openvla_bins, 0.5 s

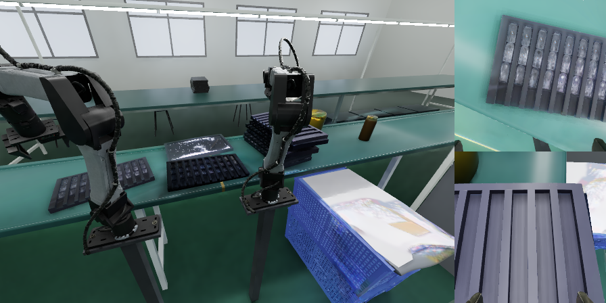R 288 -146 798, 65 47 60, 39 48 -79, 68. L -568 -6 574, -24 61 75, 73 -39 55, 93. Camera 509, 0 -87 -50

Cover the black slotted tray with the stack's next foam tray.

128 128 128 128 128 128 187 123 129 125 125 127 125 255
